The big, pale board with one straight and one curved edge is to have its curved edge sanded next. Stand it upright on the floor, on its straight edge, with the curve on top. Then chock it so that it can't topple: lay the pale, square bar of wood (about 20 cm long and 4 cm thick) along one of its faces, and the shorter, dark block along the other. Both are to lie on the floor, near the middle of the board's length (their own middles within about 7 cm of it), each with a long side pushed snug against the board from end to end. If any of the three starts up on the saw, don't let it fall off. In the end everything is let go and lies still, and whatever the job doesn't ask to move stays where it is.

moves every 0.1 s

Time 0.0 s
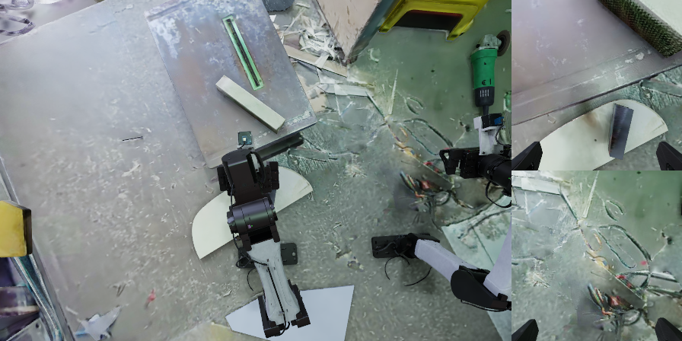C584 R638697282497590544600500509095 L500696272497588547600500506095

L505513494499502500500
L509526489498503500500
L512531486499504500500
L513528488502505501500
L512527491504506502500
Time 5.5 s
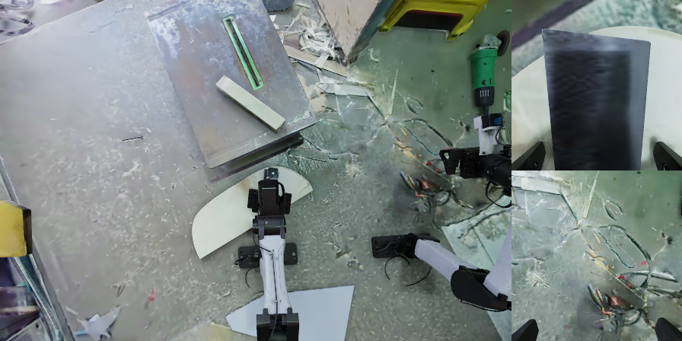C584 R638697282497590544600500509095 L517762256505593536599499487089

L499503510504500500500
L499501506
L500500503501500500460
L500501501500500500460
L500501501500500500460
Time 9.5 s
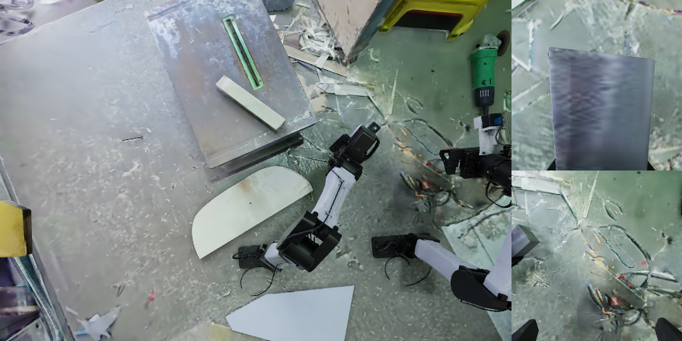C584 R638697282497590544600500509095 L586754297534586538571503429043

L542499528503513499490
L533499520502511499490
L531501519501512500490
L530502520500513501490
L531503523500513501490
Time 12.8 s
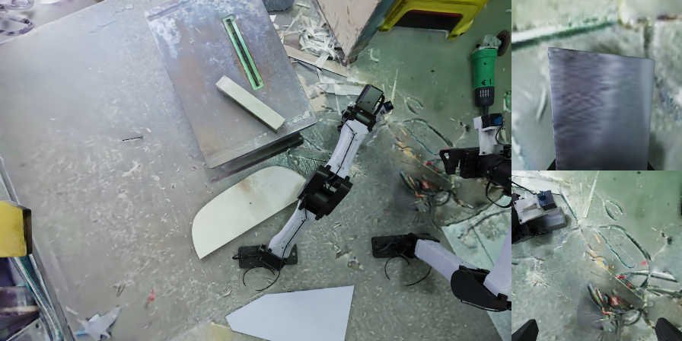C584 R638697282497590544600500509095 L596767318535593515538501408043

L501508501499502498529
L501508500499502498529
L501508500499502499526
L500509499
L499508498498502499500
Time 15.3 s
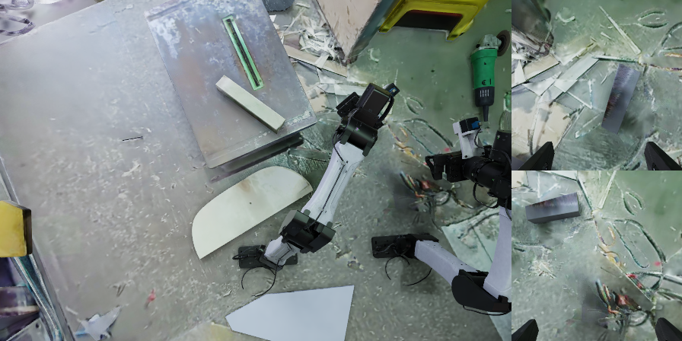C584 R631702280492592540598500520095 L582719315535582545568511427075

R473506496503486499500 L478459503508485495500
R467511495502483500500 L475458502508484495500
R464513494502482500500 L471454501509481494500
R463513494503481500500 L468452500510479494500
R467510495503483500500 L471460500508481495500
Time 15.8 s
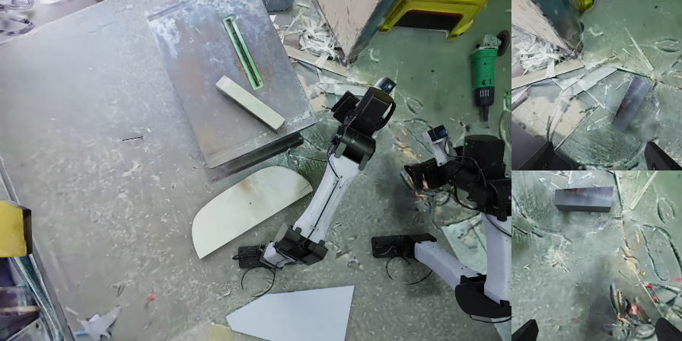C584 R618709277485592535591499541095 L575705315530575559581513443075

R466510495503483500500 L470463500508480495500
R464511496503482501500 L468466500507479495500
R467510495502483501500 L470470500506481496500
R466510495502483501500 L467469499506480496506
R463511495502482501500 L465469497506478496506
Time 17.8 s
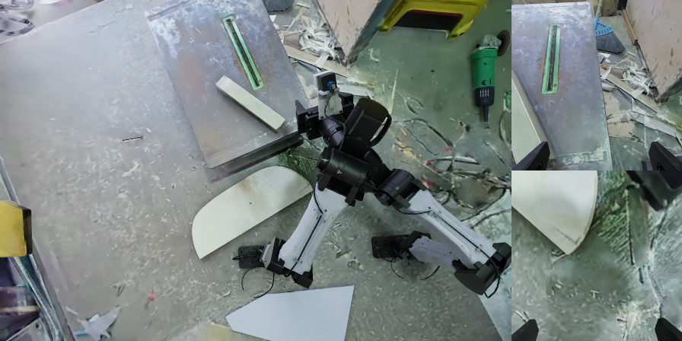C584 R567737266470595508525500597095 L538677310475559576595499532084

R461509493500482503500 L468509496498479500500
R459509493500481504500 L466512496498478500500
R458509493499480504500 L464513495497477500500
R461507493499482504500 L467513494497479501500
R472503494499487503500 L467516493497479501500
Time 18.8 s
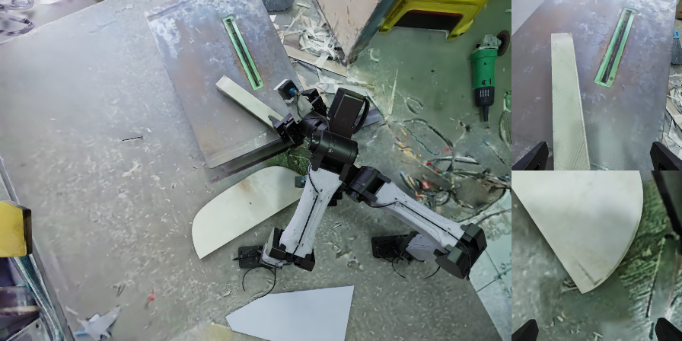C584 R552744263469595499500501600095 L521686308449564557573497568085

R493495497499498503500 L480512494496488503500
R493495497499498502500 L480512494495489503500
R494496497499498502500 L482512495495491503500
R494496496498498502500 L483509495496491503500
R494496496498498502500 L483507495496492503500
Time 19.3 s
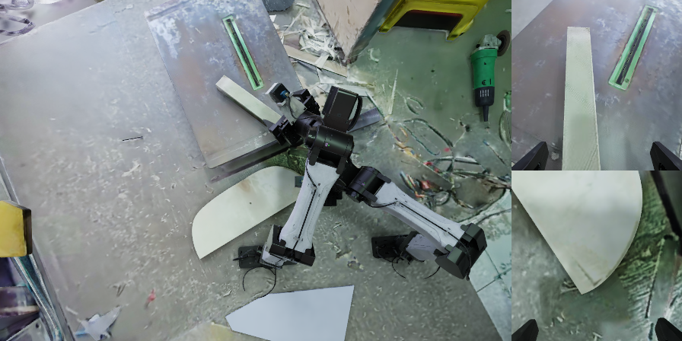C584 R552744263468595500500501600095 L517689307445566551566497575085

R494496496499498502500 L483509495496492504500
R494496496499498502500 L486507496496493504500
R494496497499498502500 L488504496497495504500
R494496497499498502500 L490504496496496504500
R494496496499498502500 L490503497496497504500
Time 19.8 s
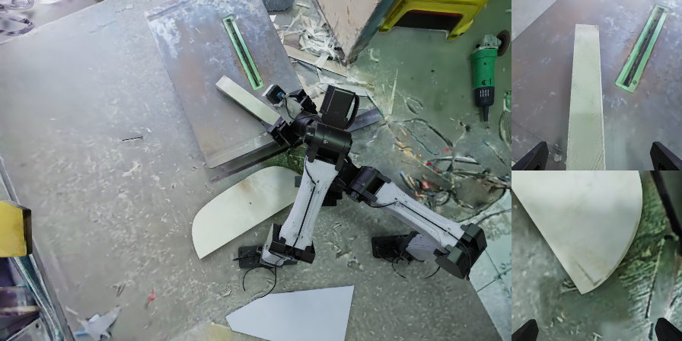C584 R552744263468595500500501600095 L516691307443566548563497578085

R494496496499498502500 L490503497496497504500
R494496496499498502500 L490502497497497504500
R494496496499498502500 L491501497497497504500
R494496497499498502500 L491501497497497504500
R494496497499498502500 L491501497497498504500
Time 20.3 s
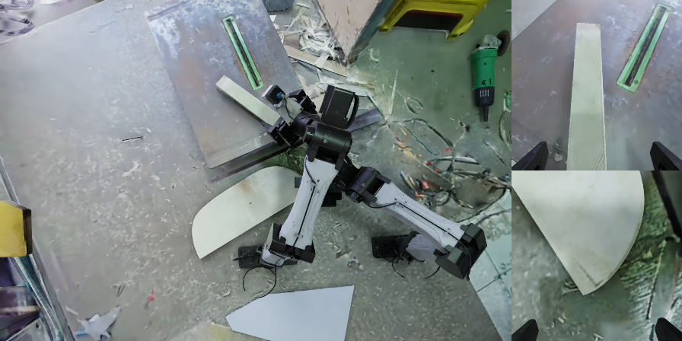C584 R552743263468595499500501600095 L516691307443567548562498578085

R496496498 L491501498497498504500
R497497499 L491501498497498504500
R497497499 L491501498497498504500
R497497499 L491501498497498504500
R497498499 L491501498497498504500
R498498499 L492501498497498504500
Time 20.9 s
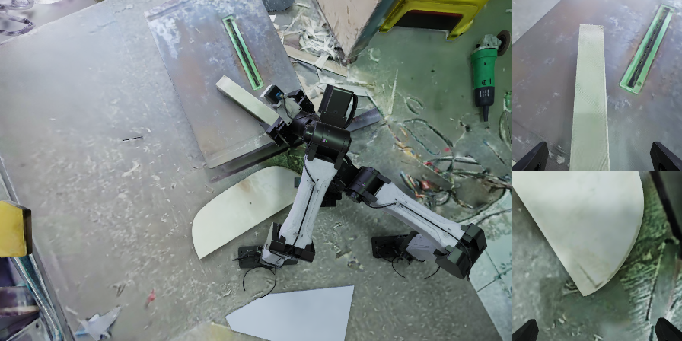C584 R551743263467595499499501600095 L514691306441566546561499579085

R498498499 L494500498498499503500
R498498499 L497499498
R498498499 L498498498
R498498499 L498499498
R498499499 L499499498
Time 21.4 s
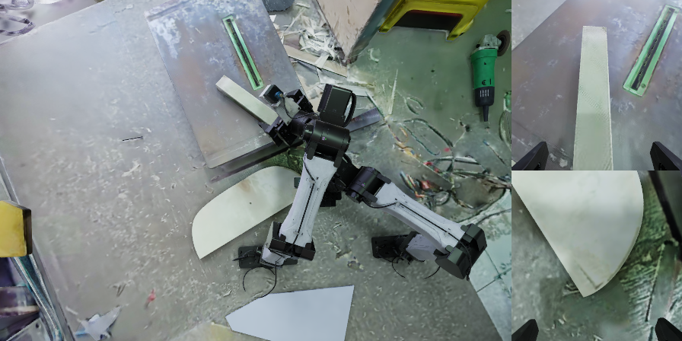C584 R551742263467594499499501600095 L514692306440566545561501579085

L499499498
L499499498
L499499498
L499499498
L499499498
L499499498
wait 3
R497514499 L496504501498500499500
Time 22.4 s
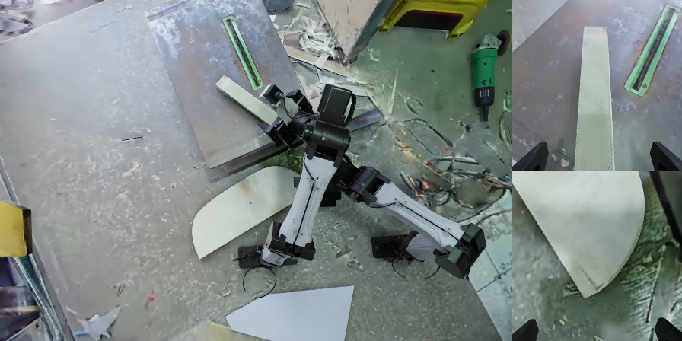C584 R550743263467594498498501600095 L513692306439566545561502579085

R495529498 L493508503497500497500
R494536498 L493510504497500496500
R494544498 L495514506497501495500
R491544501 L497518508496502493500
R491535503501502502500 L500516509497503493500
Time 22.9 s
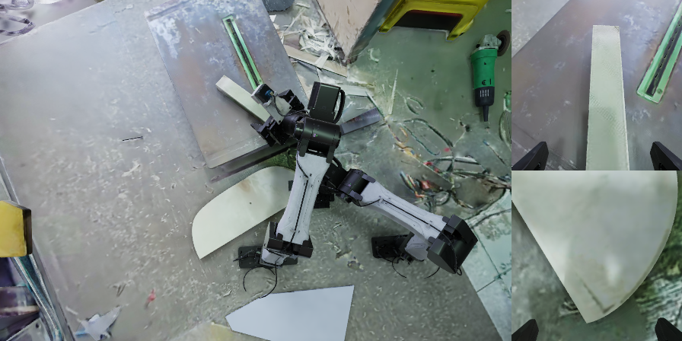C584 R549757261469595496496503600095 L508694306440568541559504580085

R492528504501502502500 L499516510498502493500
R493522505502503503500 L500518511498503493500
R494522503502503502500 L500520511499503494500
R496524501 L501518512500502495500
R495521501 L502515511502502495500
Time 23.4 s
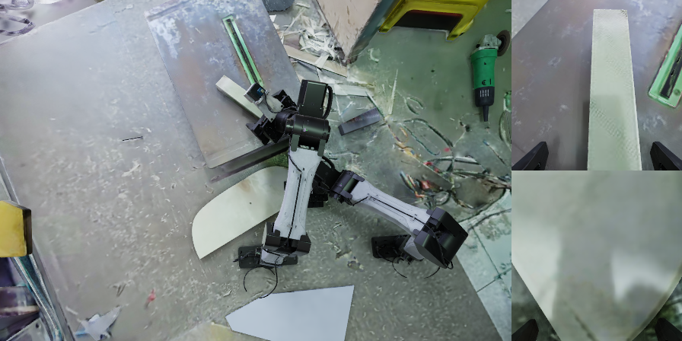C584 R546765261467594496496502600095 L506701308442572538560506580085

R495517502 L503510511503502495500
R495513502 L502509510503502496500
R495512502 L502506509504502496500
R497509502 L503504508504502496500
R499507502 L503502506504501496500
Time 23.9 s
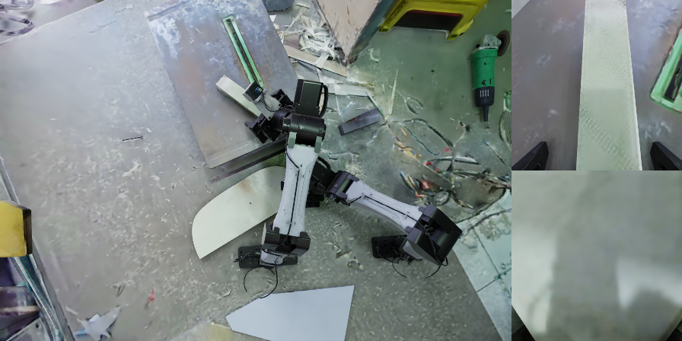C584 R544768261466594497497502600095 L505704310443573538560506579085

R500508502 L503501505504501496500
R500508502 L503501504503501496500
R500507502501501500460 L503501504503501496460
R500508502501501500460 L503501504503501496460
R500508501500501500460 L503501503502501497460
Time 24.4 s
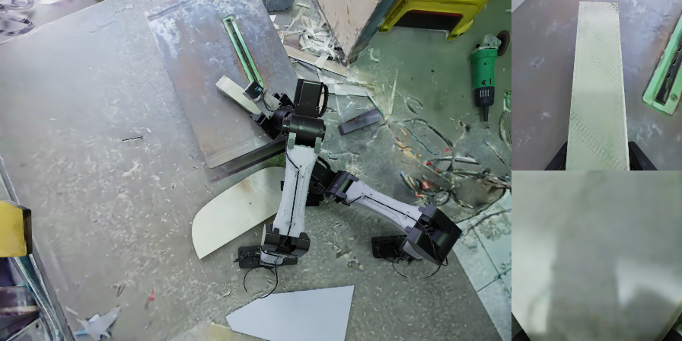C584 R544768261466594497498502600090 L505704311444572541561502579042

R500508501500501500460 L501502499500501498460
R500508501500501500460 L501503498499501498463
R500508501 L501503498499501498464
R500508501 L501503498499501498463
R500508501 L501503498
R501503501 L502488497500502499490
R502499501 L504474496501503500490
R502496500502501499490 L506465484503508502490
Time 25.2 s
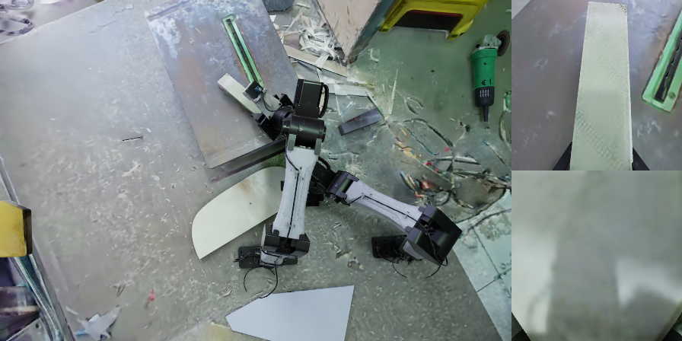C584 R544768261466594497498502600090 L505701310445572541562503578037

R502493500504501499490 L508462477507512502490
R502493500504501499490 L507473478506510502490
R502490500506500500490 L509470476511513501490
R502487500508500501490 L511472476514515500490
R502487500508500501490 L511480483511513500490
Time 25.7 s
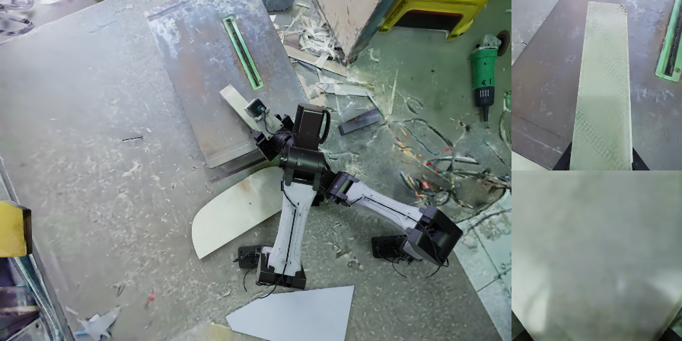C584 R544767261468595499500501600085 L505695296448570548572505569037

R502486501510499503460 L514476484514515499490
R501485502510499504460 L517476485515517498490
R504484502511499504460 L521484478513520498490
R504484504511498506460 L523480476514521498490
R504485504510498508460 L527481480514522498490
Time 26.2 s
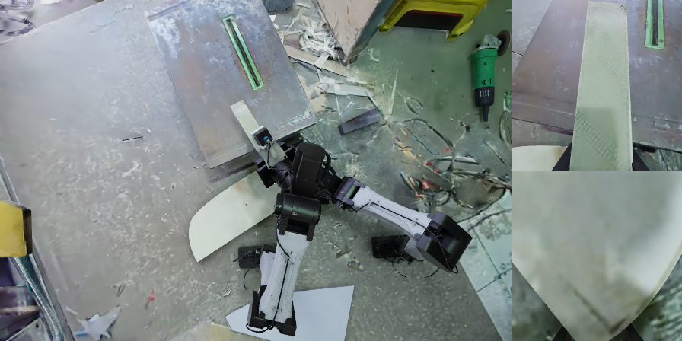C584 R549767261470595506501494600030 L509693282459566563584502554037

R506485505510498508461 L531486483513522498490
R508483508509499509479 L536493487511522497490
R512482512509501509500 L539498489509523497490
R522483512507502507500 L540499490509522496490
R529486512505503505500 L541500490508522496490
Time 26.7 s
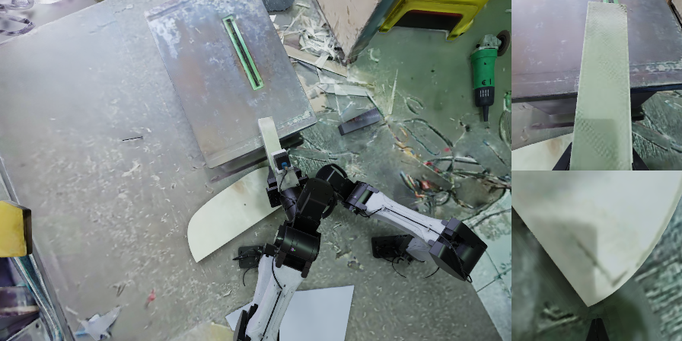C584 R556766261465593511502488599000 L520697271477564573596502529037

R531487510504503504500 L542499489508522495490
R532489508504503503500 L542499489508522495490
R532490507503502503500 L541500488508521494490
R533490507503502502500 L541500487508521494490
R533491506503502502500 L540500485507520493490
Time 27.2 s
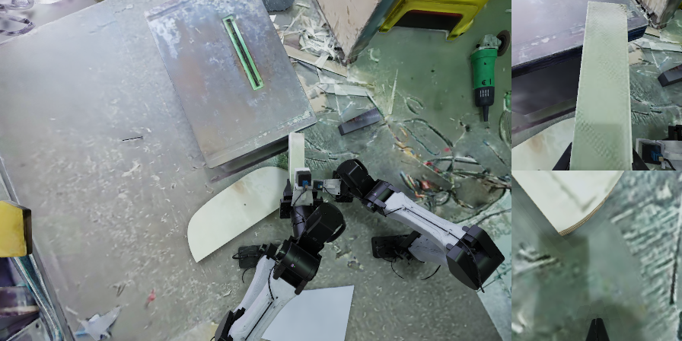C584 R568764265464592515507487599000 L533704262497565576600503501037

R533492504502501502500 L540500484507520493490
R534493502502501501500 L539500483507520492490
R535494502 L538501482506520492490
R535494501501500500500 L536501481506519492490
R536495500500500500500 L537501479505519491490
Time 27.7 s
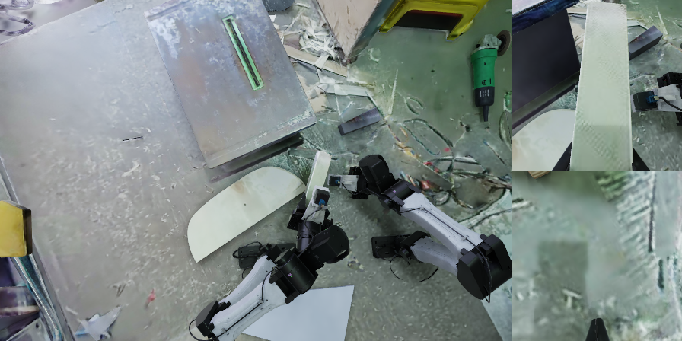C584 R581763268463591518511485598000 L544711251519565574596503473037

R536496499500500500500 L536501478504519491490
R536497497500500500500 L534501478504518491490
R535497496 L532501477504516490490
R534497496500499501500 L532502475503516490490
R534497496500499501500 L532502475502515489490
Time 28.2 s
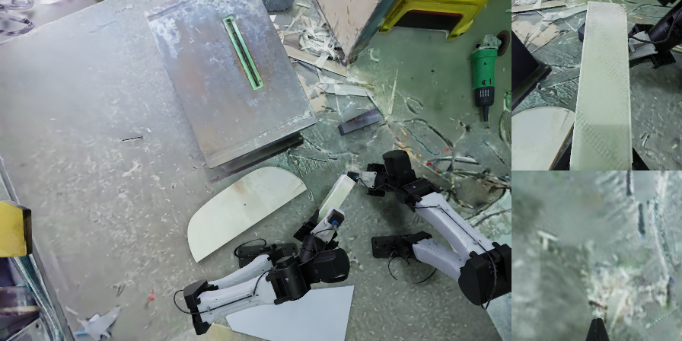C584 R595763271464591520516485598000 L554719239539565565584503446037

R533497496500499500500 L531501475502515488490
R533497495 L531502477501514488490
R532497495500498500500 L532503478500515489490
R532497495500499501500 L533505482499515489490
R531496495 L536507483499516489490
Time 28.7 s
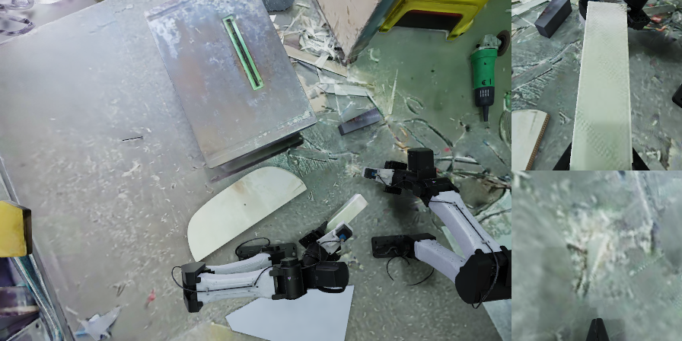C584 R609763273465591521519485597000 L561728230551566555571504430037

R529496495 L538510488498518491490
R525496495499497501500 L541512493497520492490
R520496496 L543513501497521493490
R517495497500498501500 L545515505498523493490
R510495496 L542504501499521491490
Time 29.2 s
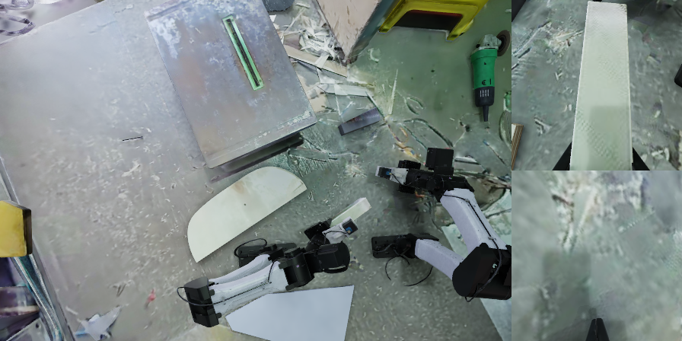C584 R619763274464591521519485597000 L567743231553574542559504419037

R507495496 L543500502500521490490
R505495496 L543497505501520489490
R505495496 L541499510501518489490
R504495497 L535492507503515488490
R502495497 L533490505503514488490
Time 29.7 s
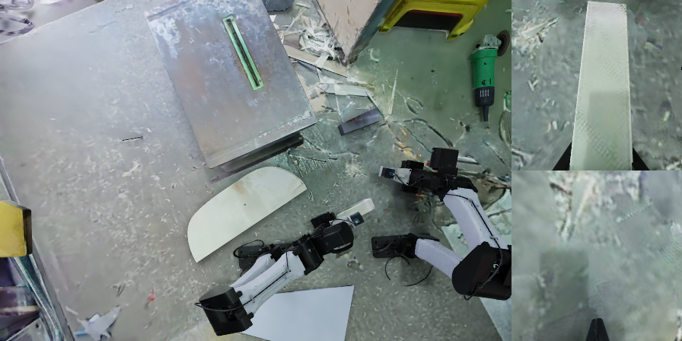C584 R621763274464591522518484597000 L573752234554578530546502411037

R502495497 L532487505504513488490
R502495496 L531489508503511489490
R502495496 L528490507503510490490
R501495496 L527488506503509489490
R501495496 L526486506503508489490
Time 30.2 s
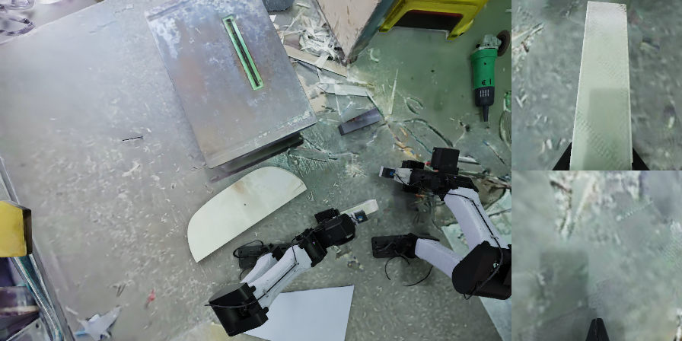C584 R621763274464591521517484597000 L576755236556579525538502408037

R501495496 L525487506502507489490
R502495497 L524488506502507490490
R502495497 L524488506502507490490
R501495497 L523485505503506489490
R501495496 L523482504503505489490
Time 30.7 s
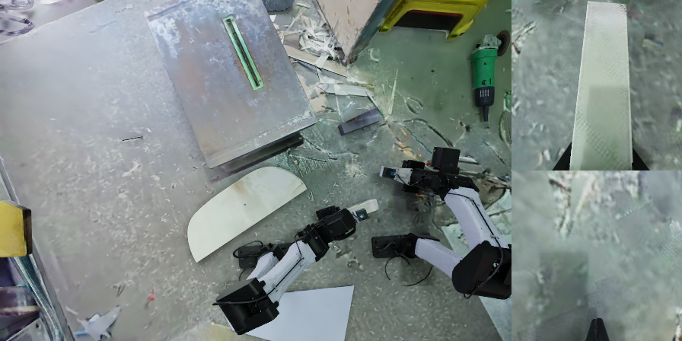C584 R622763274464591521518484597000 L577758237556580522535502406037

R500495496 L522480503503504488490
R500495496 L521481503502504489490
R500495496 L520481503502504489490
R500495496 L520482502502504490490
R500495496 L520482503502504490490
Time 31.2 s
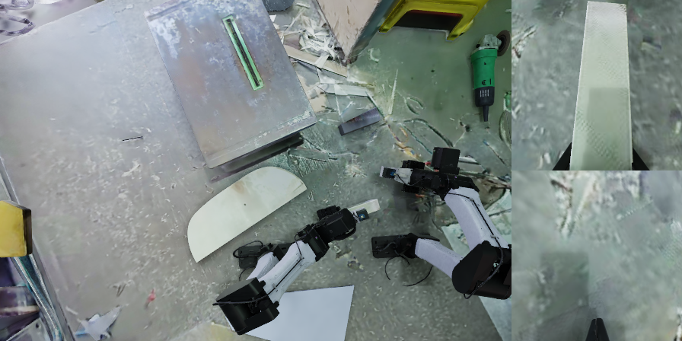C584 R622763273464591521518485597000 L578758237557579522534502406037

R501495497 L519482503502503490490
R501496498 L520481503502503490490
R500496500 L520481503502503489490
R500496500 L520481503502503489490
R500496501 L520481503502503489490
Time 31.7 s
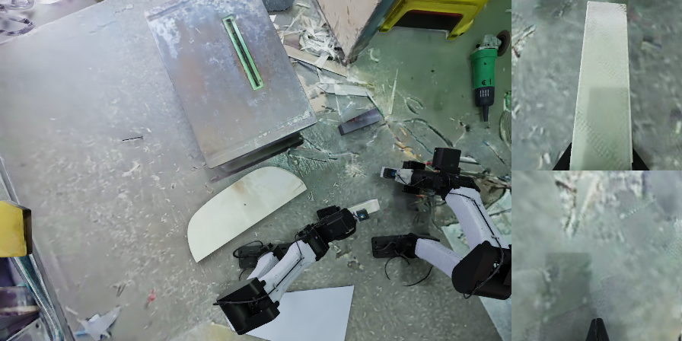C584 R622763273463591520518486597000 L578758237557579522534502406037

R500496501 L520481503502503489490
R500496501 L519481503502503490490
R500497501 L518482503502503491490
R500497501 L515485503502502492490
R500497501 L513485504502502493490
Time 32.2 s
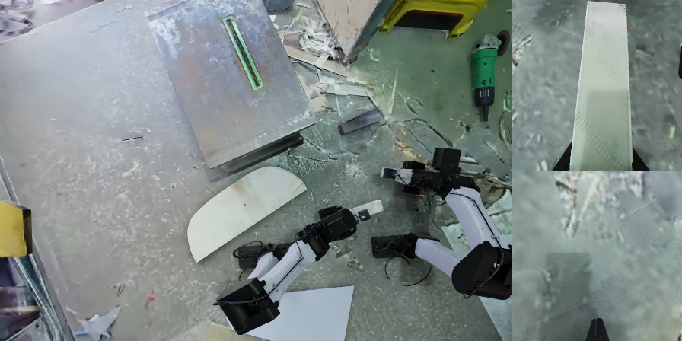C584 R622763273463591520518486597000 L580756237560577521533500405037

R500497501 L513486504503501493490
R500497501 L511487504502501494490
R500497501 L511487504503501494490
L511488504502501495490
L511488504502501495490
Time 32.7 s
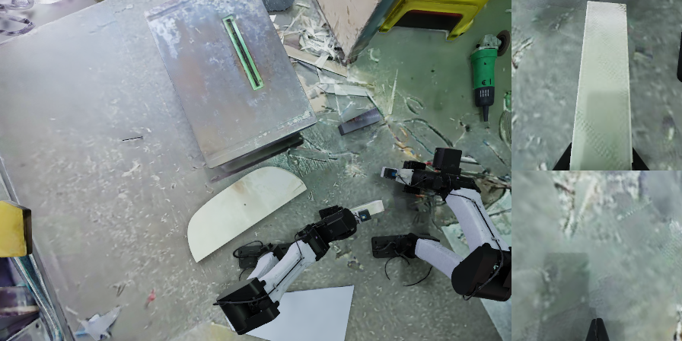C584 R622762273463591521518485597000 L580756237561577521532500405037

L510488504502501495490
L511487504502501495490
L511487504502501494490
L511487504502501494490
L511487504502501494490
L510487504503501495490
L503482492503504495490
L495478480502508495490
L487475470502511496490
L481481462500514498490
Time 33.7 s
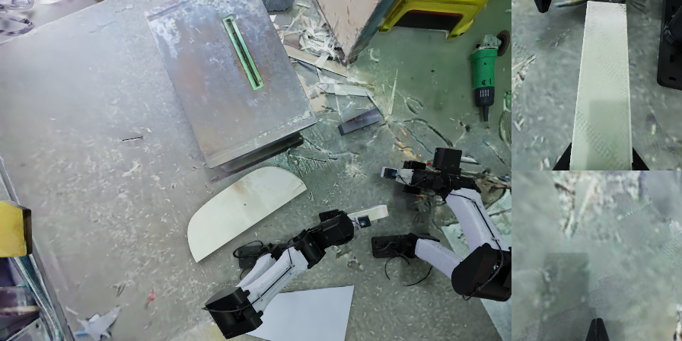C584 R622762273463591521518485597000 L579748233568571521527502404037

L475490457498515502490
L472496455497515505490
R491489500499500500530 L474499458496513506490
R482477500499500500530 L476500463496512506490
R474467500499500500520 L479497468497510505490
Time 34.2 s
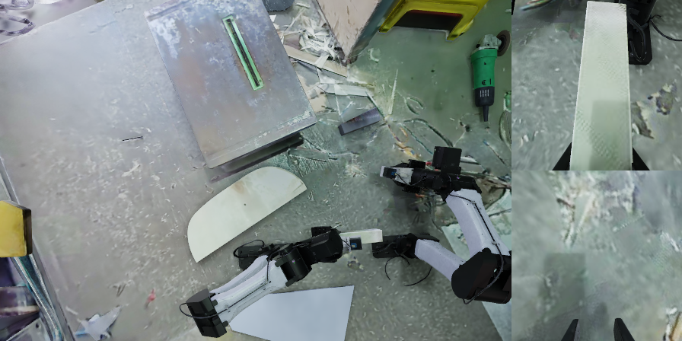C584 R618757274462590522516483597029 L571744219569571510512502401037

R481477497 L485496478498507503490
R478488492495502499511 L492495486499505502490
R472497489492502499511 L497496494
R463496490493500499506 L499496496
R475496496496502498500 L500495497
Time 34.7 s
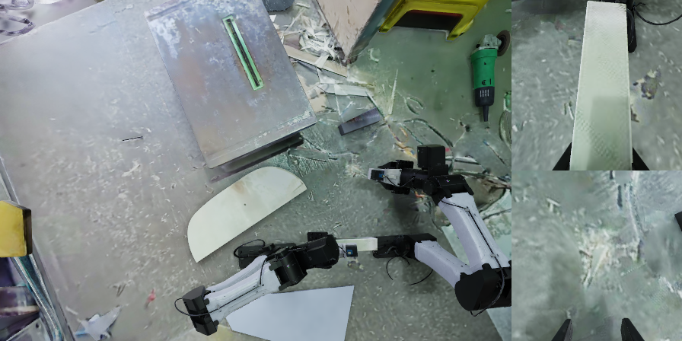C584 R605751271460590516510487599040 L568744215568573506508501400037

R476497498496503498511 L501494498
R473498498496503498511 L502494498
R463497496496501498506 L502493499
R473500498496502498500 L502493499
R473501500496503498512 L502493499
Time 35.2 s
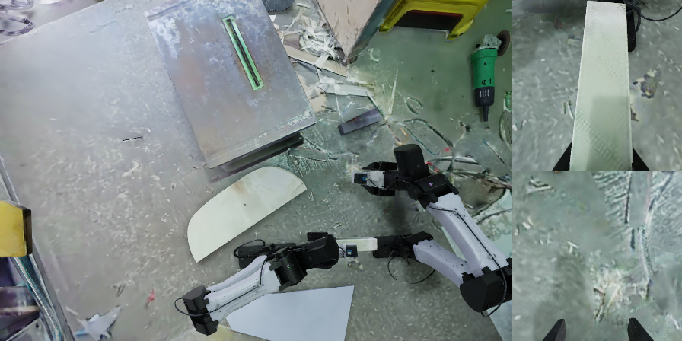C584 R592748269459590511506490599054 L567744215568573506508501400037

R470501501496503498511 L502494498
R461499500496501498506 L502494498
R470501501497501498500 L502495498
R471501502498502498511 L502496498
R468501502498502498511 L502496498
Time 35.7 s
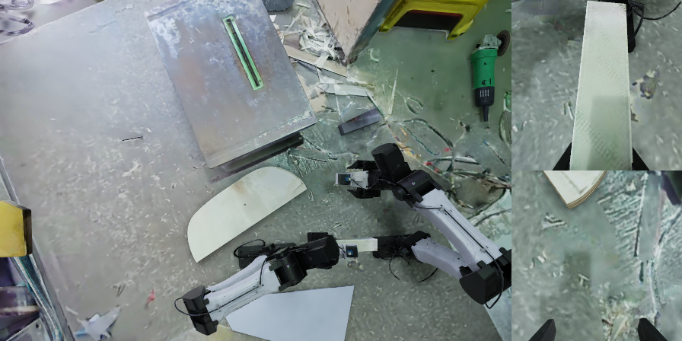C584 R579746266458591505502495600070 L568743215568573506507501400037

R459499500498500498506 L501496499
R468501502 L501496499
R469501503498502499511 L501496499
R467502502498501499511 L501496499
R460500501498500499506 L501496499
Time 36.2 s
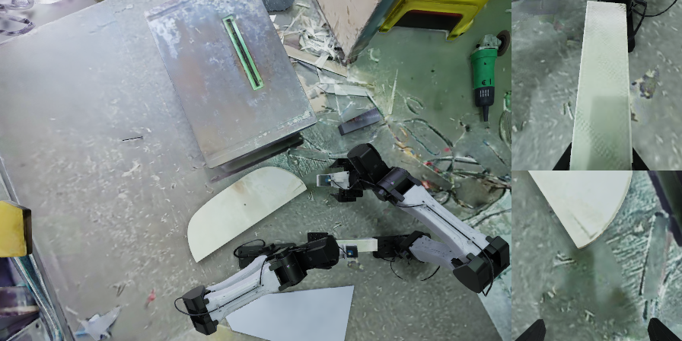C584 R564743265457590501497498600083 L568743215568573506507501400037

R468502500 L501496499
R473503501498501498512 L501496500
R478504501498502497512 L502496500
R478505501498501497506 L502496499
R482506500499501497500 L502496498
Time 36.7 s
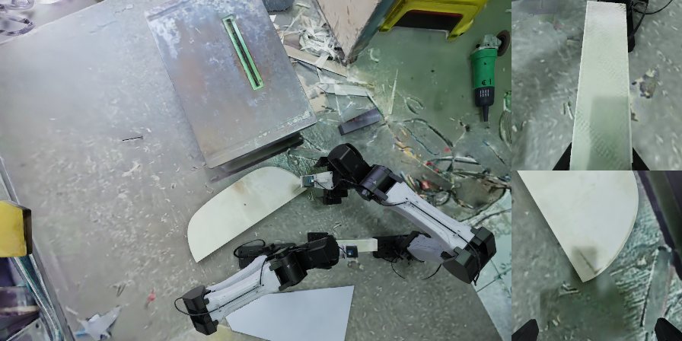C584 R552741264457590497494500600094 L568743215568573506507501400037

R486507500499501497500 L502495499
R489507501499502497500 L502495500
R489507502499502497500 L502495500
R490508502 L501496499
R489508502500501498500 L501496499
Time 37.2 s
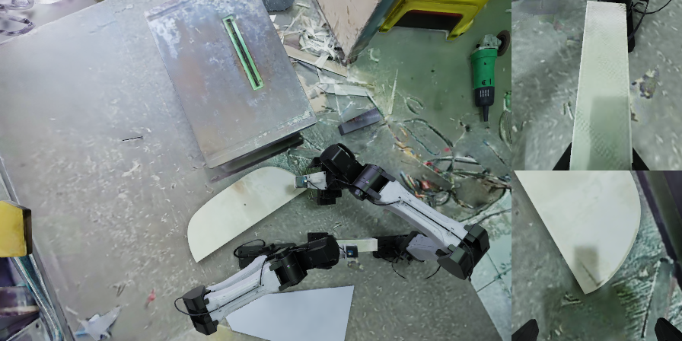C584 R548741263457590496493501600094 L568743215568573506507501400037

R490508501 L501496499
R492508502 L501496499
R494508502 L502496499
R496508503 L502496499
R496508503 L501496499
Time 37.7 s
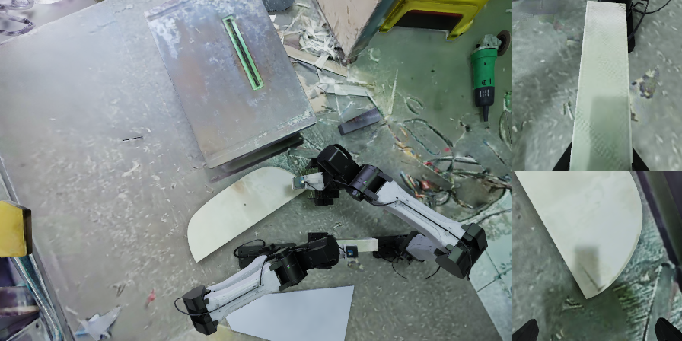C584 R546741263457590495492502600094 L568743215568573506507501400037

R496508503 L501496499
R497509503 L501496499
R497509503500501497500 L502496499
R497509503500501497500 L502496499
R497509503500501497500 L501496499
R498509503 L501496499
R498509503 L501496499
R497509503 L501496499
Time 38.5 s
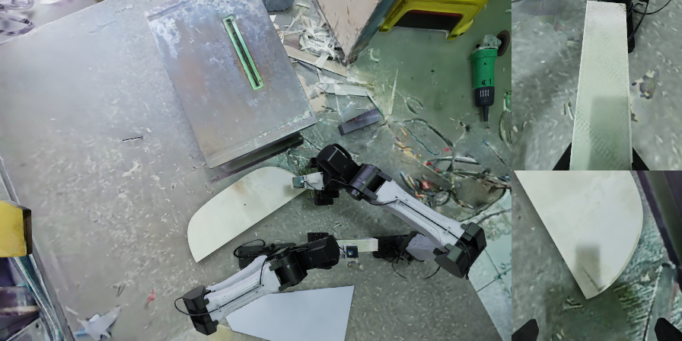C584 R546741263457590495493502600094 L568743215568573506507501400037

R497509503 L501497499
R497509503 L501497499
R497509503 L501497499
R497509503 L501497499
R497509503 L501497499
R498507503 L501497499
R498503503 L501498500
R498500503
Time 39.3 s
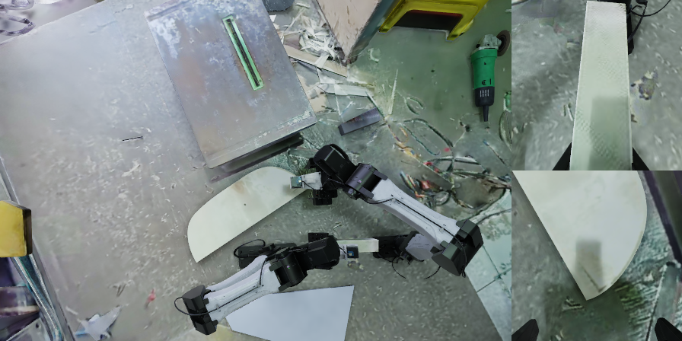C584 R546743263460591494493503600094 L568742215569573505507501400037

R498499503
R498499503
R498499503
R498499503
R498499503
R498499502
R498500501
R499500501
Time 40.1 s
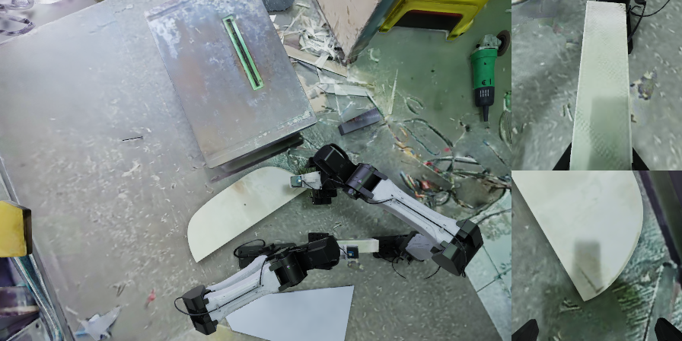C584 R546743264459591495493502600094 L568742215569573505506501400037

hold
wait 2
R497515499
R494530498
R494537496
R496545495
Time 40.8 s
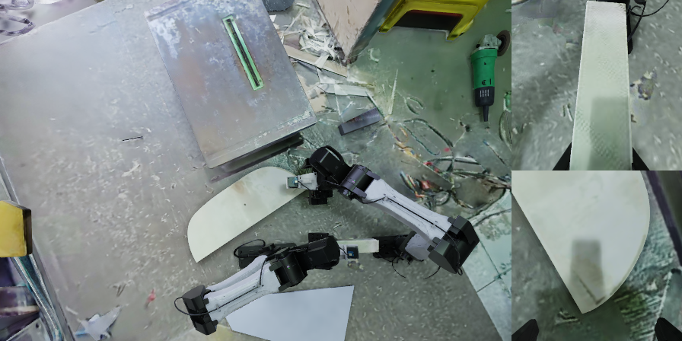C584 R544750263459591495493502600094 L568742215569573505506501400037

R494543497
R494534499
R496530499
R497526499
R499520499
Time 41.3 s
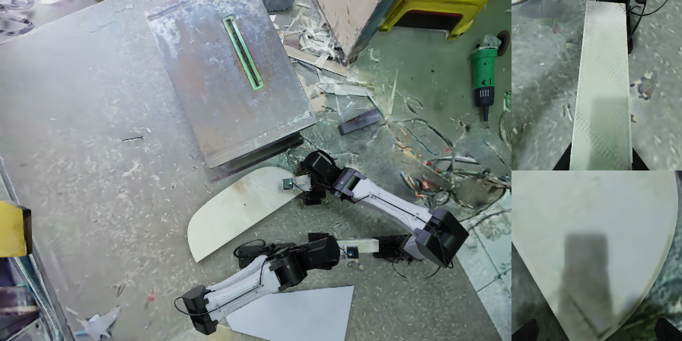C584 R542762263459591496493502600094 L568742215569573505506501400037

R500519498
R501518498
R500515497
R499513495
R497510495
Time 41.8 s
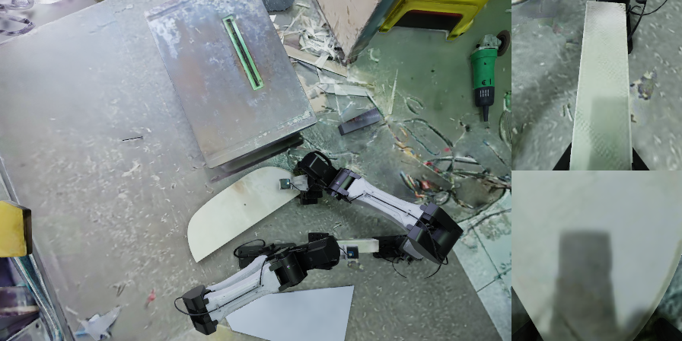C584 R540766263458591496493501600094 L568742215569573505506501400037

R495508495
R496506497
R494503499
R492501500
R493502500
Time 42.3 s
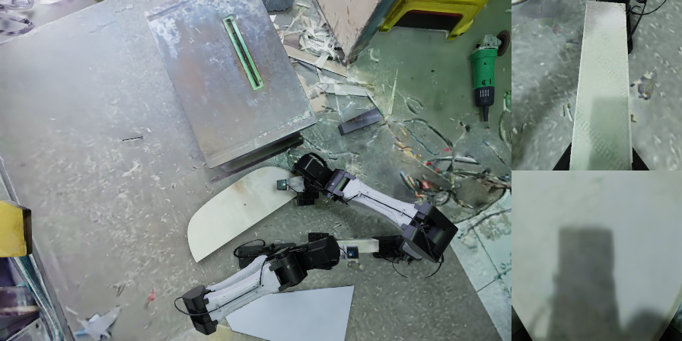C584 R537767262459591496493502600094 L568742215569573505506501400037

R497504499
R499504500
R499504500
R499504500
R499503500
R499503499
R499504499
R499503500
R499503500
R499503500
R499504500
R499504499
R499503500
R499503500
R499503500
R499503500500500500460
R499503500500500500460
